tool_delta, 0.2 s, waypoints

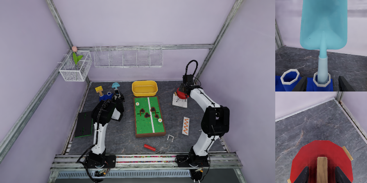R 393 713 616, 31 71 64, 90 1 -44, 36. L -189 783 630, -27 2 96, 96 1 27, 47. Camera 877, -1 77 64, 100 1 0

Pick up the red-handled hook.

R507500491500499500501 L500500500500500500501
